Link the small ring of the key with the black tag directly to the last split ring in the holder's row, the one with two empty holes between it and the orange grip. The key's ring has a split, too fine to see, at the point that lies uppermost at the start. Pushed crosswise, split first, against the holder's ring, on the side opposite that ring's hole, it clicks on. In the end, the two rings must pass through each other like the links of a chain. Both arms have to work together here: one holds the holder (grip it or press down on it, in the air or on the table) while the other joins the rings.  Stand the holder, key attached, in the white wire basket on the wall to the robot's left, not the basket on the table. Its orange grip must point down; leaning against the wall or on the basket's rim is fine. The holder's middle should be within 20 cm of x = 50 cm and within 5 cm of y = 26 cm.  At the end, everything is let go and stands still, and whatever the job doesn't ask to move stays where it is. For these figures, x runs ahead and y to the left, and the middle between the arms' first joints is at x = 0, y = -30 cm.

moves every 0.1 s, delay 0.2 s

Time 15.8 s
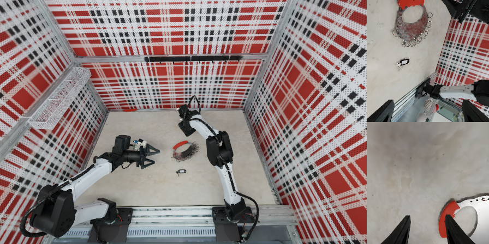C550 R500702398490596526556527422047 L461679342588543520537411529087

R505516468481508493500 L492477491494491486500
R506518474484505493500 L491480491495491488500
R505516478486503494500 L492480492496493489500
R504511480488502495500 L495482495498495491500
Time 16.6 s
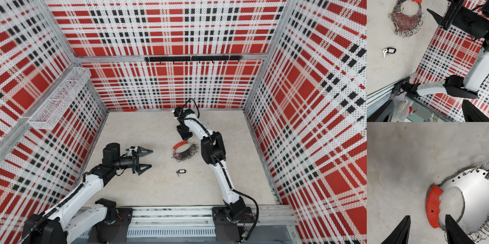C550 R498707391495600508548510413047 L457674337590532530516413546087

R504503487494500497500 L494487496501496494500
R504503488494500497500 L496490499501498496500
R503502491496500498500 L498490500503499497500
R502502495 L498490501503499497500
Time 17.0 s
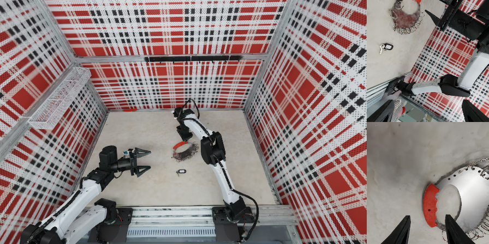C550 R499707389496600506548507413047 L456672336590529533510413549087

R501501498 L498490501504500498500
L498490501504500498500
L499491500504500498500
L500492499504501498500
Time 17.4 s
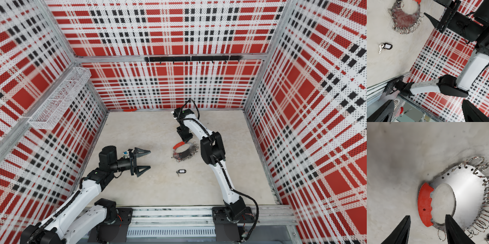C550 R499708387498600503548504412047 L456672336590528534509414550087

L500495499
hold
hold
L500502500
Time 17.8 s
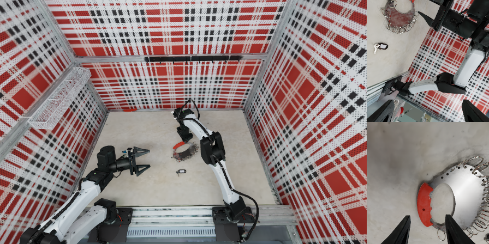C550 R499708387498600503548504412047 L455669336591525534507412546087

L500502500
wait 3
R495509500499499499500
R490517500498499498500
R489518501
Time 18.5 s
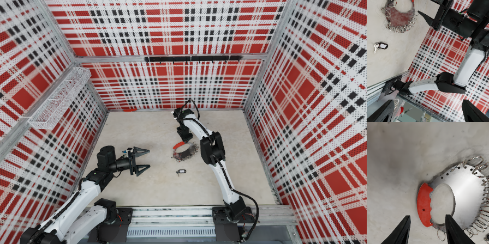C550 R499708387498600503548503412047 L456670336591525534507412547087

R490516499498499499500
R494510500499499499500
R495506503
R496505503
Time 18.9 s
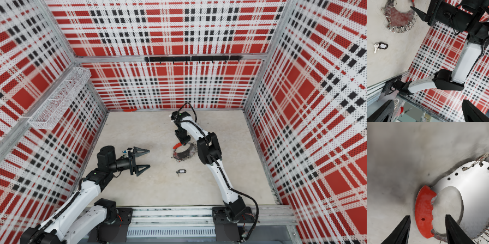C550 R496716387500600499550499413047 L456670336591525534507412547087

R496505501500499500500
R496506501
R496507501
R497505502
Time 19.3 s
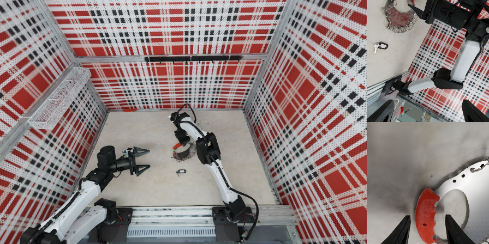C550 R496718387500600498550498413047 L456670336591525534507412547087

R497504501500499500500
R498505500
R499504500500500499494
R499503500500500499494
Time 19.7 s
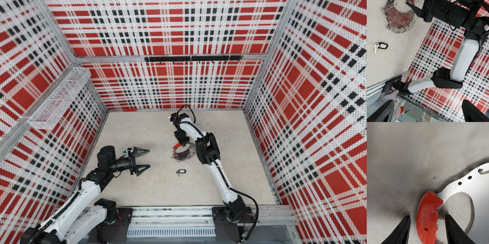C550 R495720387500600499550499413047 L456670336591525534507412547087

R499502499
R500502498
R500502498
R500502498
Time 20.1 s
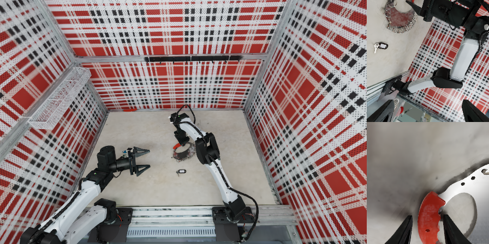C550 R495720388500600499550499413042 L456670336591525534507412547087

R500502498499499499467
R500502498499499499467
R501503498499499499482
R501502498499500499482
R501502499499500499482
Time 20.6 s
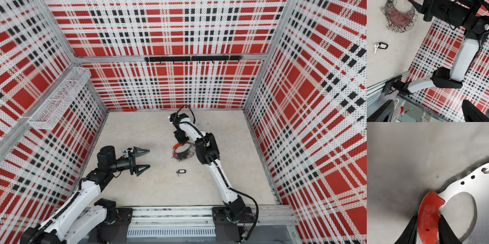C550 R494720388500600499550499413028 L456670336591525534507412547087

R501502499
R501502499
R501502499
R501502499
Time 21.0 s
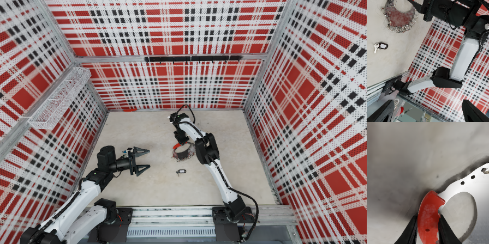C550 R494720388500600499550499413028 L456670336591525534507412547087

R501502499
R501502499
R501502499
R501502499
R501502499
R501502499
R501502499
R501502499
R501502499
R501490499502500501490
R501478499504500503490
R499464497508499507490
R497450496512498510490
R494443500514498512490
R485432504519496519490
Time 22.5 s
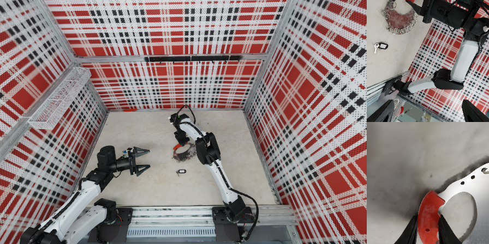C550 R496719384501600498550498414028 L456670336591525534507412547087

R478424506524494526490
R479431507522495524490
R474430509523494527490
R470433509524493529490
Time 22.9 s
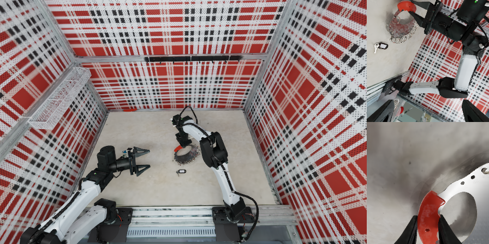C550 R497711378492600505552508415028 L456670336591525534507412547087

R471434502525491531490
R470428500526490533490
R471431509524492528490
R469428511526492529490
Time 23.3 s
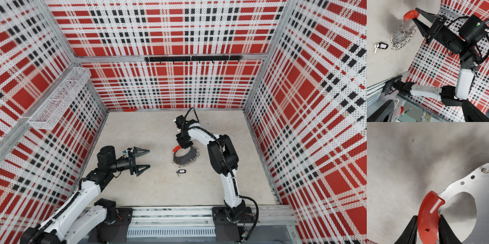C550 R494706373475596514553525419028 L456670336591526534507412547087

R469428508526491531490
R471427499527490533490
R473428504524492528490
R475432512522494523490
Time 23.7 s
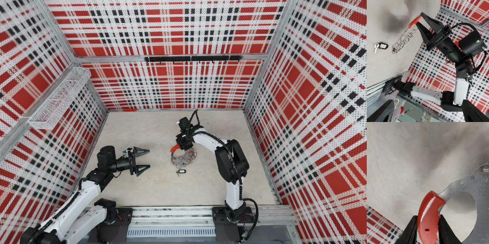C550 R490700370458588522551543425028 L456670336591526534507412547087

R473429511524493525490
R475427503525492529490
R478429501523492527490
R479429507521494523490
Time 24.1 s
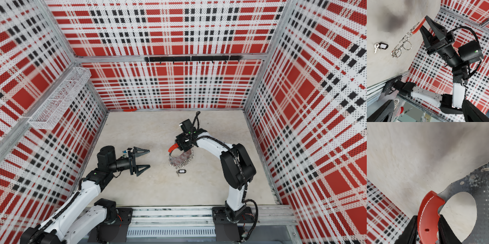C550 R487696368447580527548555431028 L456670336591526534507412547087

R476424507524493526490
R480431506522494523490
R479425499524493527490
R480426503522494525490
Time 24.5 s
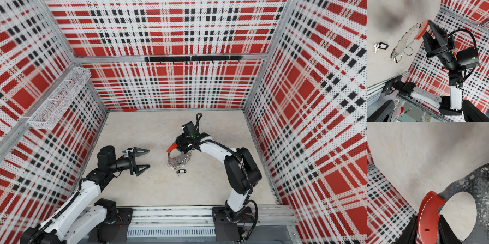C550 R485692366438572530544564437028 L455670336591526534507412547087

R482429505521495522490
R481423502523493525490
R483427502522494523490
R481421495524492528490
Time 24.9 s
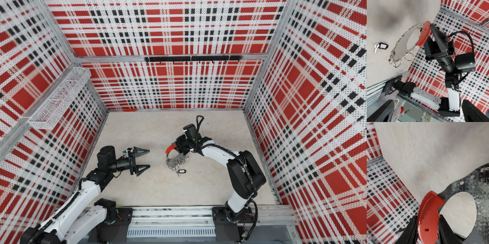C550 R482689365431565532539571441028 L455670336591526534507412547087

R482422499523493525490
R485426501522494522490
R488429505520495519490
R486423499523494524490
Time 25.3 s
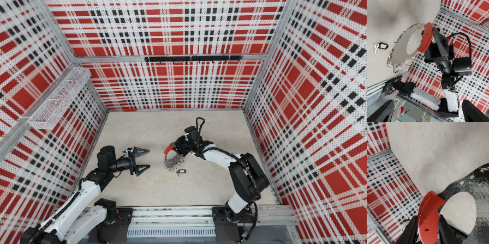C550 R480686363425557533534576445028 L455670336591526534507412547087

R488426498522494523490
R489428498521494521490
R486419495525493525490
R487421496524493523490
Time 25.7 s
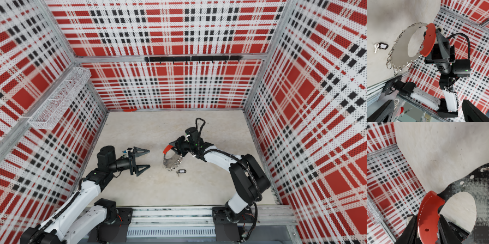C550 R479684362420550534529581449028 L455670336591526534507412547087

R489425496522494521490
R491427500521495519490
R491422495523494523490
R492425494522494522490
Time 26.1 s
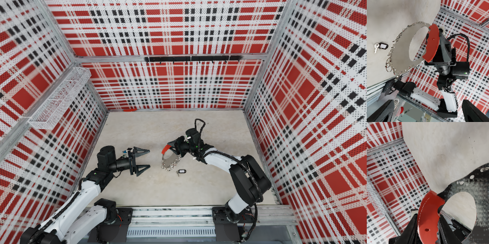C550 R477681362417543534525585453028 L455670336591526534507412547087

R493428494521494520490
R494428497521495518490
R494428497521495517490
R493425493523494521490
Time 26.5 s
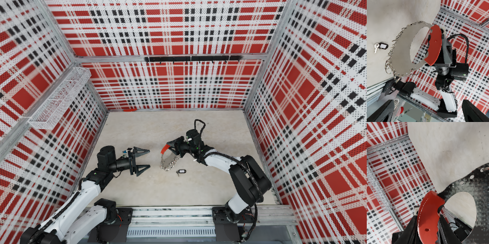C550 R475679361414538534521587455028 L455670336591526534507412547087

R493426492522494520490
R494428493521495519490
R494424492523494521490
R495425493523495520490
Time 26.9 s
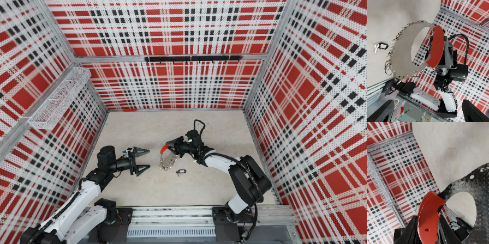C550 R474678360412534534518589457028 L455670336591526534507412547087

R495424490523494521490
R496426492522494520490
R496425491523494520490
R497427491522495519490
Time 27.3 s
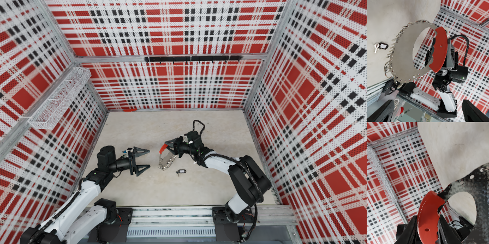C550 R473675359410528534513591461028 L455670336591526534507412547087

R497428490522495520490
R497429489522494520490
R497428489522494521490
R497428488523494521490
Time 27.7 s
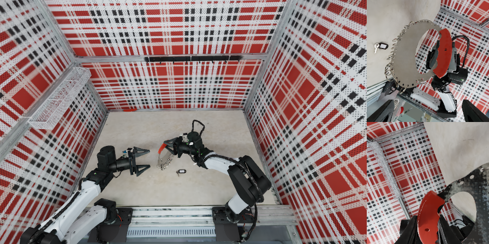C550 R472673358408523533510593464028 L455670336591526534507412547087

R498431488522495520490
R499436489520495517490
R501440491519496515490
R502443493518496514490
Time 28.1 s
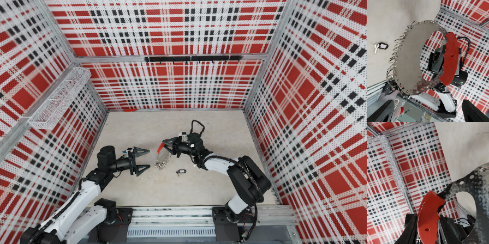C550 R470669357406514532503595469028 L455670336591526534507412547087

R502444493518497514490
R502444493518497514490
R502445493517497513490
R503448494516497512490
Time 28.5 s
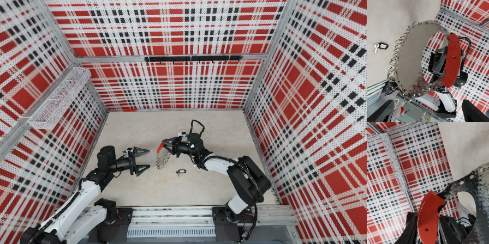C550 R470667357406512532502595470028 L455670336591526534507412547087

R503453495515498511490
R503461497513499510490
R502473500509500507490
R501484502506501504490
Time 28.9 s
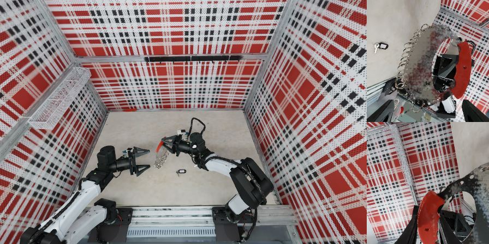C550 R470658355404502529496598479028 L455670336591526534507412547087

R500491502503501502490
R500494502
R500496502
R500497502
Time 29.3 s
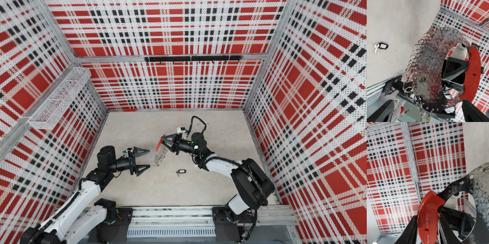C550 R470655354404498529493598483028 L455670336591526534507412547087

R500497502
R500498502
hold
hold
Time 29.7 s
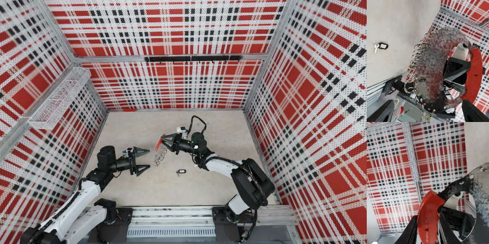C550 R470654355404497529492598484028 L455670336591526534507412547087

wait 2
L510504502
L519507505
L519506505
L517504509502498500500
